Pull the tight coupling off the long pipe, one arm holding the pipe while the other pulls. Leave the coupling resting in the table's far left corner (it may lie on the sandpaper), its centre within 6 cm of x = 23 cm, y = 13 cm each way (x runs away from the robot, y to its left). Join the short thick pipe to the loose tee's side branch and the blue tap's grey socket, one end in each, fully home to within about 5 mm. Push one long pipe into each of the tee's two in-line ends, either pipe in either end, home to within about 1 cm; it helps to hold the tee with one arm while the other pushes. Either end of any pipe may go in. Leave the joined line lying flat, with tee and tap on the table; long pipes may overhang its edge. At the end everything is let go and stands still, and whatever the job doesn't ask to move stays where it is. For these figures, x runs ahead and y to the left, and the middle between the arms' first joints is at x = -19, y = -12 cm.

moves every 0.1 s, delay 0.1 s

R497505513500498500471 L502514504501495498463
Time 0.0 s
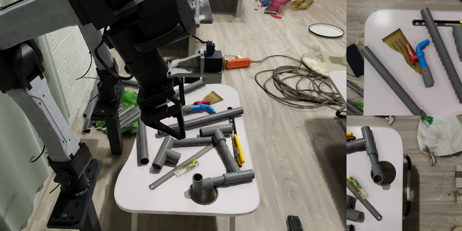C540 R505587352546589497498498400095 L511587472546589496496498400095

R493510527500497500471 L505528508501490496463
R491512534500496500485 L506534510502487495481
R491508536500497497500 L510530512503485491500
R492507533500499496500 L515526514503484488500
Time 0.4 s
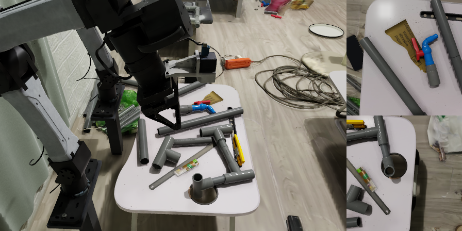C540 R503592361543590500505498400066 L510599474543590500503498400058

R494508531501500497500 L515525514503484488500
R495508532501501497500 L516525515503483488500
R496509533501501497500 L517526515504483487500
R495509531501501497500 L516525514504483488500
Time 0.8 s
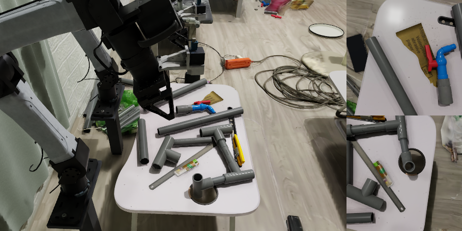C540 R499596373543590503511498401066 L511612477547588509518500402058

R495509531501502496500 L516525515504483487500
R495508532501502496500 L518524516504482487500
R495508531501501496500 L516523516504483487500
R496508531501502496500 L517523515504483487500
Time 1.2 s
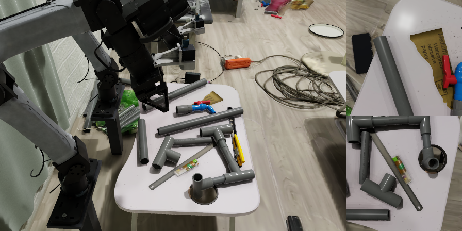C540 R495601385542591505517498401066 L513625480549585519532502405058

R497508530501502496500 L517524515504483487500
R497507530502502496500 L517524515503483488500
R501505520501503497500 L515514512503487490500
R502505516501504497500 L514509511503488490500
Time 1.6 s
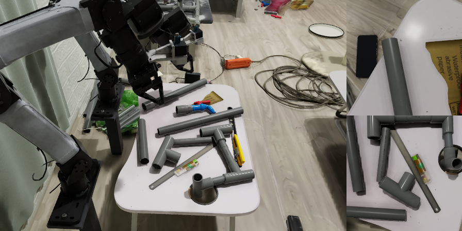C540 R492604396543590508521498402066 L515636484551582528546503411058

R502505515501503498500 L513507510503490490500
R500505516 L510511509502491493500
R501504514 L507511508502492494500
R501503511500502498500 L507507507502493495500
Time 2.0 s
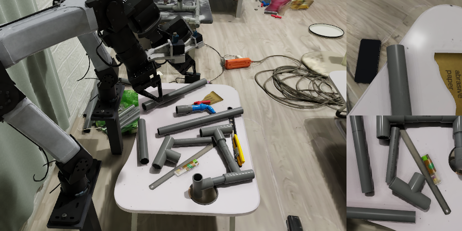C540 R491606401543590508521499402066 L517641486552578534553501415058

R502503509 L506505506502493495500
R502503508 L506504505502494496500
R502503508500501498500 L504505505502494496500
R501503508 L503506505502495497500
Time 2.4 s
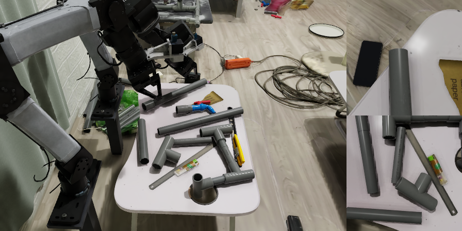C540 R491607404543590508521499402066 L518644487553576537557500418058

R501502506 L503506505502495497500
R502501504 L503503503502497498500
R503501502 L502500503501497498500
R503501501 L501499502
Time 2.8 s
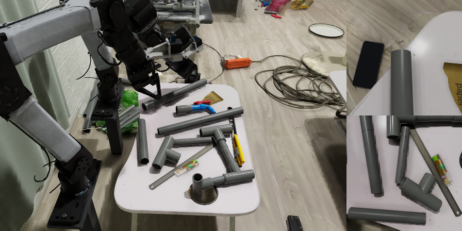C540 R490608406543590509521500402066 L519646488553575539559500420058

R503500500 L500499502
R502500500 L500499502
hold
hold
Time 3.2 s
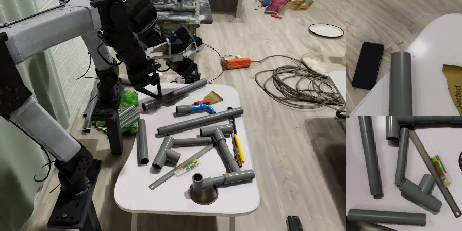C540 R491608406544589508521499402066 L519645488553575540560499420058

hold
hold
hold
hold
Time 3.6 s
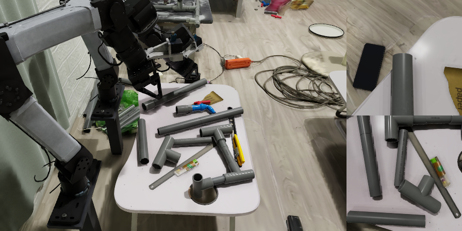C540 R491608406545589508520499402066 L519645489553574541561500421058

L504515504
L508529508
L508529508
L508522507500500498500
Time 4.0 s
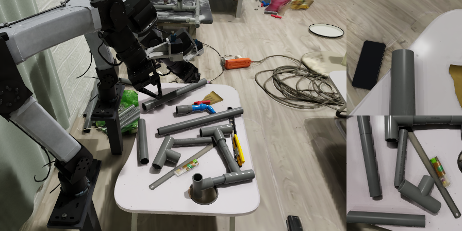C540 R491608406545589508520499402066 L519652489551576541562501421058

L512513505500501495500
L511514503500501495500
L507518502500501497500
L506510502500501497500
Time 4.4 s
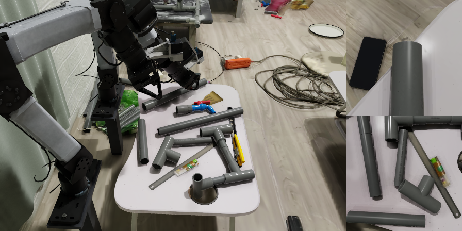C540 R491608406545589508520499402066 L520659490550576542562501422058

L506502502500501497500
L507496502500501497460
L504498501500501499460
L502499501500501500461
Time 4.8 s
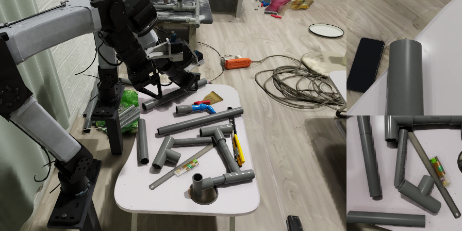C540 R491608406545589508520499402066 L521661490552574542562500422033

L502500501500501500474
L502500501500501500474
L502500501500501500474
hold
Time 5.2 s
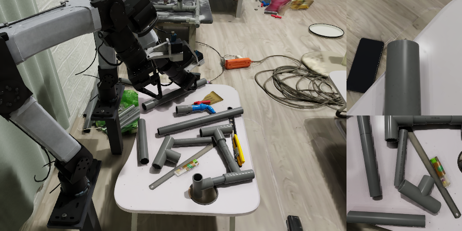C540 R491608406545589508520499402066 L521661490552574542562500422027

hold
R508504513501493498500 L501485500
R516508525502487496500 L501471500
R519508529503486496500 L500466500
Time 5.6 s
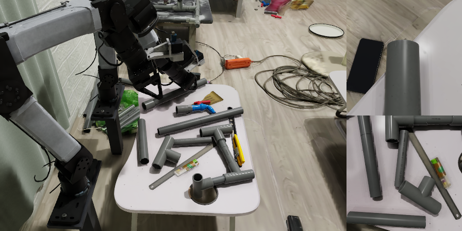C540 R492609407545589509522498402066 L521660491552575541562501421027

R522508535505483495500 L504461504
R525505539507480494500 L504466507499498501490
R522504536506482494500 L503475507499498502490
R524504537507481494500 L511482513499495502490
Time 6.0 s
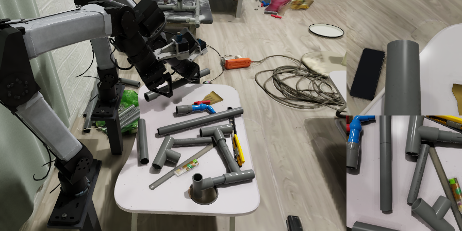C540 R497613416546587517537499407066 L524650493553573542563500422027

R524504538507481494500 L517487521499493501490
R523503536507482494500 L522490524499492501490
R523503537507482494500 L524495526499492501490
R522502536507481494500 L525497526499491500490
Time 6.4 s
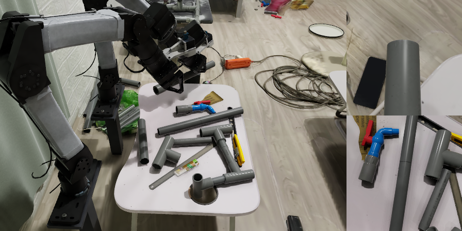C540 R503617426545585528551501414066 L531646500550574546567500426027

R523502537507481493500 L528498529499490500490
R518499528506485494500 L519497521500492499490
R518497530507485494500 L519496522500491499490
R520496531507484494500 L520496525500490499490
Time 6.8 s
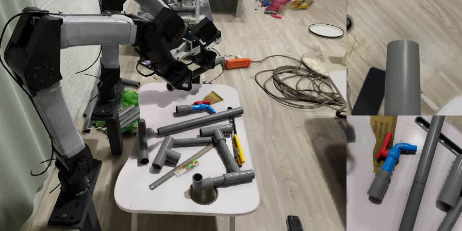C540 R508620434543583536563501423066 L539647508546575548572501431027

R524498535508483493500 L529495532500488499490
R520494530507486494500 L519496525500490499490
R520489532509485493500 L517497523500490500490
R522486535510484492500 L517498524500489501490
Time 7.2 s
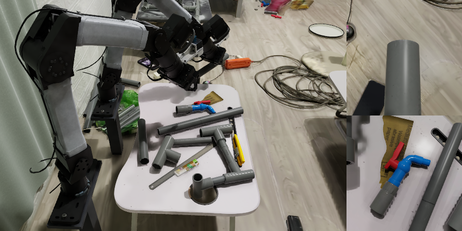C540 R512625441539582542573501431066 L548647516543574552577500437027

R526489538510483492500 L526497531500488500490
R521490530508486493500 L516498524500490500490
R520492531508487494500 L514498523500489501490
R520492533508488494500 L516499524499489502490
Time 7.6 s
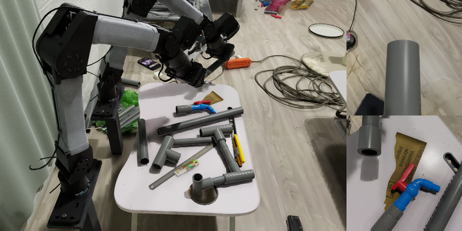C540 R517627448536579550581501441066 L556647525539574555582500443027

R524495539508487494500 L525498530500487501490
R519495531507490495500 L514500523500489501490
R518498532506492496500 L500501512499492502490
R519499535506494496500 L491501502499495503490
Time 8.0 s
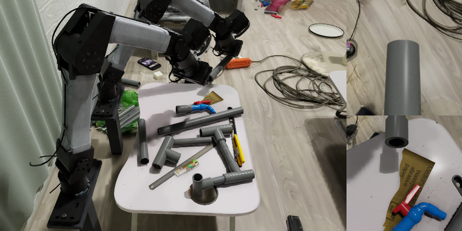C540 R522631456533577555585500448066 L565648533535573558586499450027

R523501539506495496500 L494498500500496502490
R516500533506496497500 L496496501500496501490
R512500529505496497500 L497495501500497500490
R512496526505497497500 L498496500
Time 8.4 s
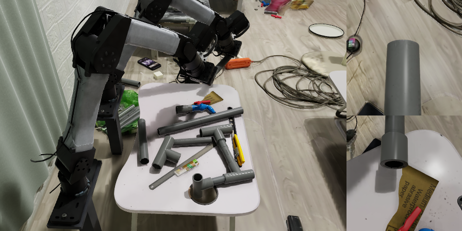C540 R527635464532576556587500450066 L563648533532575558587501451027

R514495527506498497500 L499498500
R512496524505498497500 L499498500
R510497520504498498500 L500497500
R510496518504499498500 L501497499
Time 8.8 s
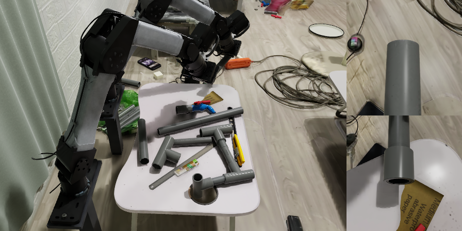C540 R529637470532575557587500452066 L562648534531575559588501453027

R510494516504499498500 L501497499
R509495515504499498500 L502497499
R509495515504499498500 L501497500
R509496515504500498500 L501497500
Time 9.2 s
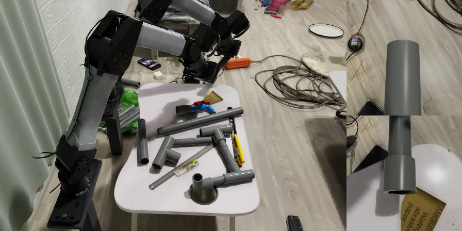C540 R530639472532575558588499452066 L562648534530575559588501453027

R508494513504500498500 L501497500
R507493511504500498500 L501497499
R507491509504500498500 L501498500
R507490509504500498500 L501498500
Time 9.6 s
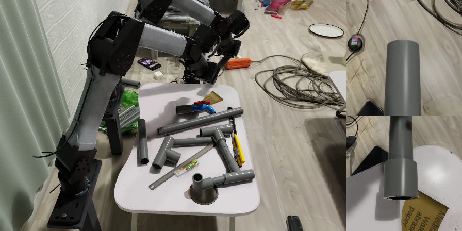C540 R531640474532575558588499452066 L562648534530575559588501453027

R507490509504500498500 L501497500
R506491509504500498500 L501497500
R505493507503499499500 L501497500
R502497504 L501498500
R500499503 L501498500
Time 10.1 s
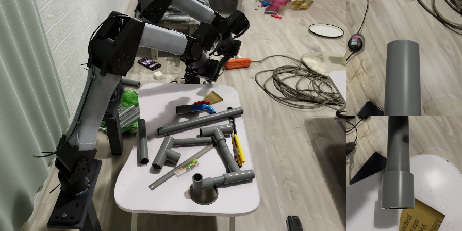C540 R533638475534573559588499452066 L562648534530575559588501453027

L501498500
L501498500
L501498500
L501498500
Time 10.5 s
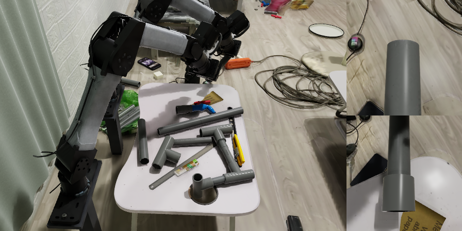C540 R532638476533573560588499452066 L562648534530575559588501453027

L501498500
L501498500
L501498500
R504510510 L501498500
R508519521 L501498501
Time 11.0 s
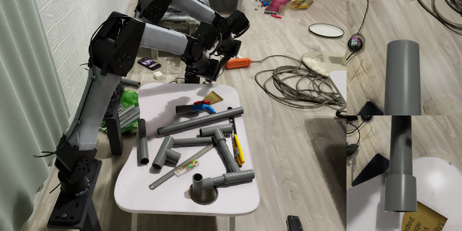C540 R532638476533573561588500453066 L562648534530575559588501453027

R509523523
R506523521
R506518518
R509511515
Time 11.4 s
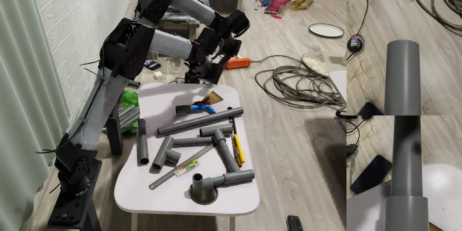C540 R535646483531573561589501454066 L563648534531575559588500453027

R509509513
R505507507
R503504503
R502501500499503499460
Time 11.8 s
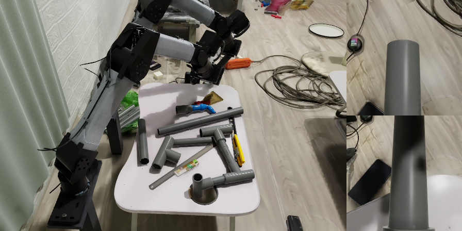C540 R537649487531573561589501454066 L563648534531575559588500453027

R502499500499503499460
R502499500499502499460
R501499500499501499466
R501499500500501499467
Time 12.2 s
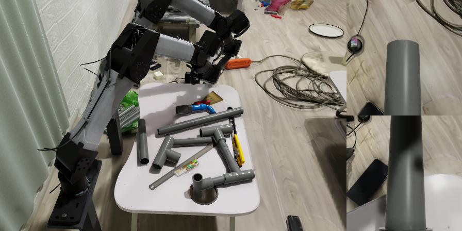C540 R537649487532573560588500453034 L563648534531575559588501453027

R500499500500501500467
hold
hold
L499501501
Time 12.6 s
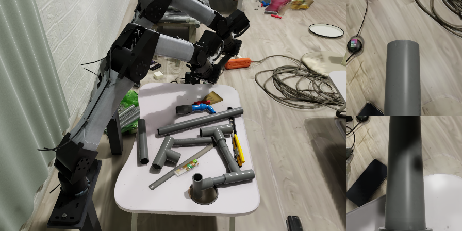C540 R537649487533573560588500452034 L563647534531574559588501453027

L499501503500498500490
L499501504
L500501506
L502501508
L504502509500500501490
R498503499 L506505509
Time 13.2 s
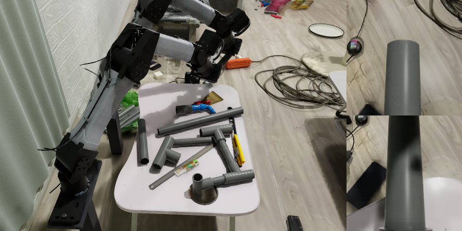C540 R538648488534572561587499452034 L563646535532574559588500453027

R496506497498499502490 L507509508499502502490
R494509495497499503490 L507514510
R493512494496499504490 L506517513499500502490
R493512493496499504490 L505516517
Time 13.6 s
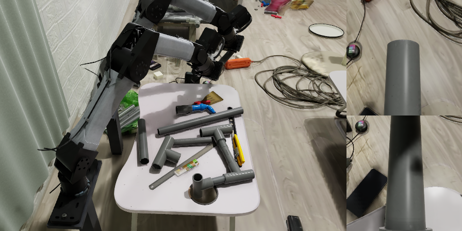C540 R539646489536569563587499452034 L565644535533574559587500451027

R493512493496499504490 L504514521
R493511494496499503490 L507511526
R494510495497499503490 L508510530502497499490
R494510495497499503490 L508509530502497498490
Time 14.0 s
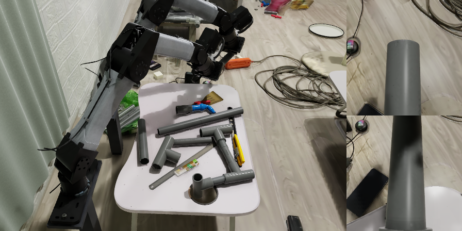C540 R539646489536569563587499451034 L566646535531577556587501450027

R494510494496499503490 L509506533504496497490
R494511494496499503490 L510503536505496496490
R494511494496499503490 L511502538505496495490
R494511493496499503490 L511501539506496494490
